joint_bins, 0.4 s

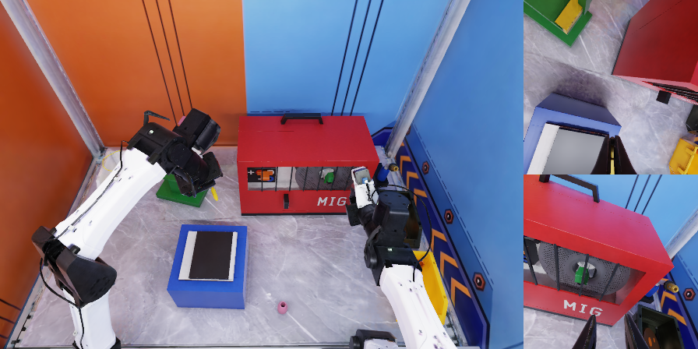R joints -4 58 36 5 -6 -20, 359 -317 240, 96 2 -30, 12 -95 30, 27. L joints -35 109 125 -81 -3 -57, 355 66 274, 37 -18 -91, 32 -90 31, 5. Camera -127 -58 873, 65 -1 -76, -1 -100 0

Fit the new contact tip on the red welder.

156 129 116 154 126 110 73 120 130 110 170 148 98 0
